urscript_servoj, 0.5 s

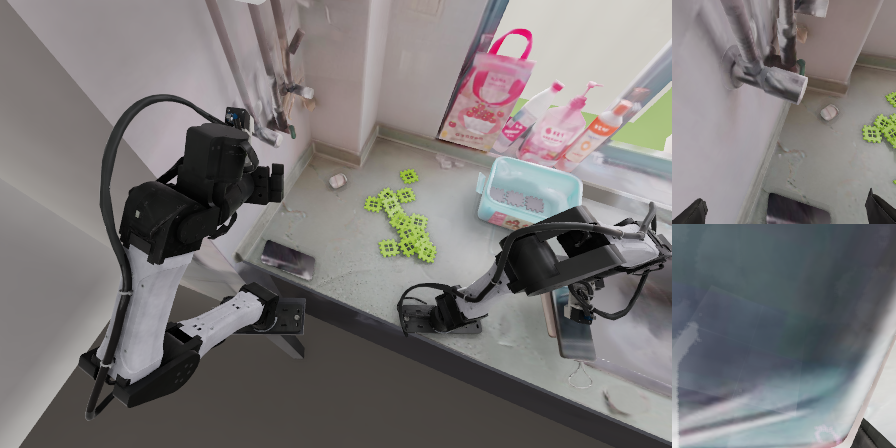R joints -77 95 67 -61 -6 111, 86 -510 77, 11 1 -99, 12 99 2, 70. L joints -29 51 91 -79 -20 -12, 191 193 377, 81 -5 -59, -10 -99 -4, 92. Camera -175 29 828, 49 2 -87, 1 -100 -1
servoj([-1.3360, 1.6535, 1.1673, -1.0718, -0.1014, 1.9365]) # right
rq_move(61) # right
servoj([-0.5095, 0.8950, 1.5813, -1.3736, -0.3501, -0.2136]) # left
rq_move(0) # left

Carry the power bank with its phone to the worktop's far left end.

servoj([-1.2370, 1.5103, 1.0373, -1.0864, -0.0982, 1.9232]) # right
rq_move(172) # right
